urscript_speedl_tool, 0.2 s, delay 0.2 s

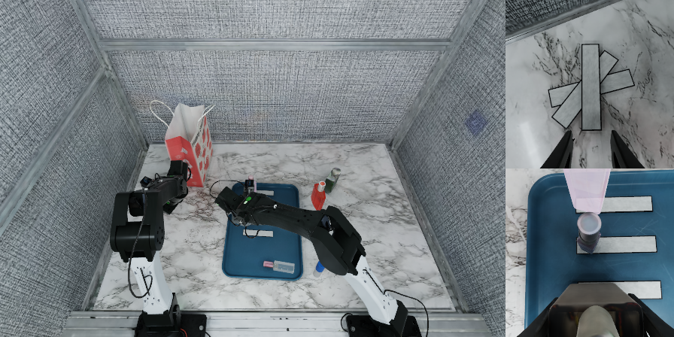R -21 845 476, 4 85 53, 100 0 -8, 63. L -343 857 526, -53 81 24, 41 -1 91, 37. Camera 896, -1 78 63, 100 1 0

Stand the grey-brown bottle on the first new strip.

speedl(in_tool([-0.007, -0.012, 0.003, 0.03, 0.02, -0.01]), a=5) # right
rq_move(26) # right
speedl(in_tool([0.000, 0.000, 0.000, 0.00, 0.00, 0.00]), a=5) # left
rq_move(157) # left
